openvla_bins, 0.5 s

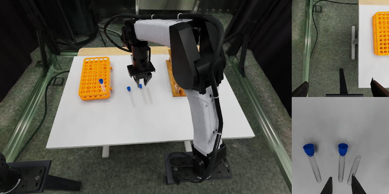R -19 -57 638, 2 66 75, 95 -25 20, 26. L -482 -120 372, -4 14 99, 100 -6 5, 92. Camera 551, 3 -56 -83

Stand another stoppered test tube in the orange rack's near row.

128 128 128 128 128 128 68 128 128 128 128 128 128 255
